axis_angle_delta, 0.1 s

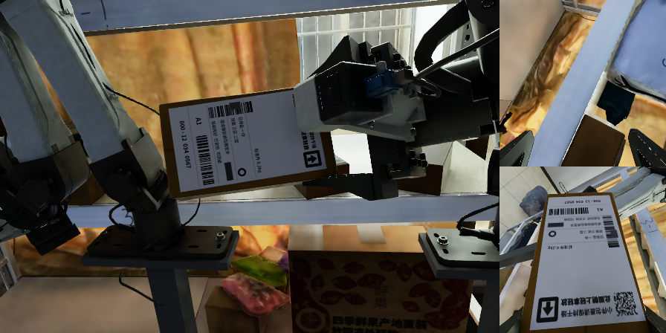R -87 15 199, 33 90 -28, 44 12 89, 83. L 105 506 16, 73 56 -40, 15 44 88, 91. Camera -416 8 296, 92 18 -35, 17 -98 -8

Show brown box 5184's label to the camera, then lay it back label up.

right position: 5.4 1.7 1.7; rotation: 0.42 0.55 -0.72 24.8; gripper: 7.9
left position: 0.0 0.0 0.0; rotation: 0.97 -0.07 -0.25 0.1; gripper: 9.2
